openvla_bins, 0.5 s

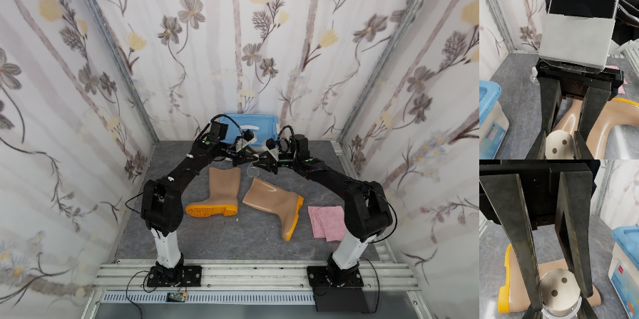R 72 7 826, -95 3 30, 17 -76 62, 31. L 62 -14 801, 92 18 35, 9 77 -63, 25. Camera 882, -1 -64 -77

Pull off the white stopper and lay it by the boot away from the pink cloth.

125 122 121 129 126 126 55 120 102 93 142 128 129 0
